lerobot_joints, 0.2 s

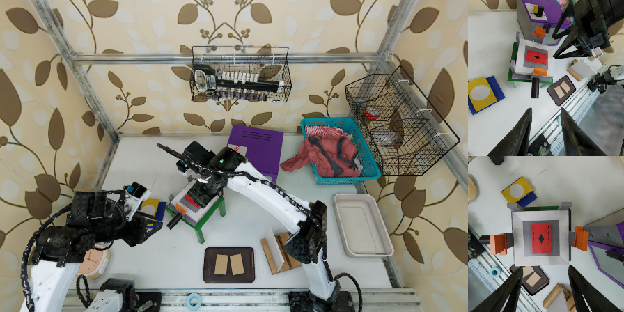R joints 53 117 126 -77 0 1, 274 65 227, 23 30 -93, 80 -60 0, 63. L joints -5 44 60 -71 35 12, 168 193 254, 42 -61 -67, -56 -76 33, 40. Camera -123 -40 907, 63 1 -78, 0 -100 -1
{"right_j1.pos": 53.5, "right_j2.pos": 116.8, "right_j3.pos": 125.5, "right_j4.pos": -77.1, "right_j5.pos": 0.4, "right_j6.pos": 1.3, "right_grip.pos": 67, "left_j1.pos": -5.4, "left_j2.pos": 43.8, "left_j3.pos": 59.6, "left_j4.pos": -70.8, "left_j5.pos": 34.7, "left_j6.pos": 11.5, "left_grip.pos": 43}

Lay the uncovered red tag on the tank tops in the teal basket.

{"right_j1.pos": 54.1, "right_j2.pos": 117.4, "right_j3.pos": 127.0, "right_j4.pos": -76.4, "right_j5.pos": 0.3, "right_j6.pos": 1.5, "right_grip.pos": 68, "left_j1.pos": -5.4, "left_j2.pos": 43.8, "left_j3.pos": 59.6, "left_j4.pos": -70.8, "left_j5.pos": 34.7, "left_j6.pos": 11.5, "left_grip.pos": 43}
